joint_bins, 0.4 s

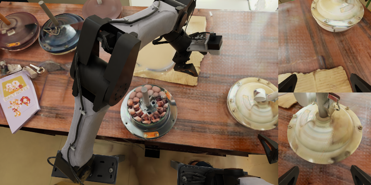R joints -83 96 45 -53 -50 -110, 158 -381 59, 74 27 -61, 34 -94 1, 92. L joints -29 135 112 -52 48 76, 375 -151 82, -23 -71 -66, -94 35 -5, 92. Camera 66 4 575, 34 8 -94, 10 -99 -5

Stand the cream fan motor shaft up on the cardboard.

128 128 129 127 129 128 255 128 128 128 128 128 128 255
